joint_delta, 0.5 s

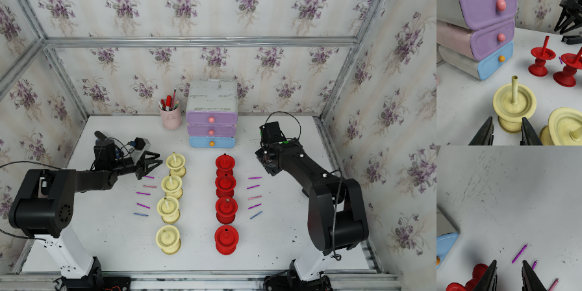R joints 12 96 68 -35 9 66, 399 -249 106, 49 -7 -87, -74 -57 -37, 28. L joints -1 102 48 27 57 25, 406 160 115, 46 -84 -28, -87 -49 2, 31. Camera -139 -54 861, 63 -1 -77, -1 -100 1

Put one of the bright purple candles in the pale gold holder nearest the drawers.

R462631667295352645499 L497506511485540522499
